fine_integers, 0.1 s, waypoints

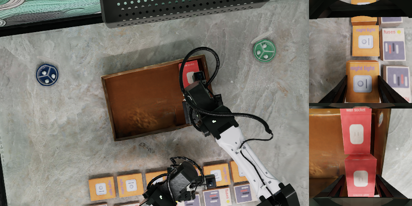R 430 -113 78, 22 1 -97, 6 -100 1, 70. L 207 -53 42, 1 -48 -87, -100 0 -1, 62. Camera 406 35 1273, 4 -1 -100, -14 -99 0
43032,-11280,7783,31201,1010,3520,7019,20724,-5256,4151,19425,-19436,5150,6221

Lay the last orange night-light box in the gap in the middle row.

43039,-11276,7738,31237,1004,3757,6986,20251,-4565,2422,19660,-19516,4421,8368
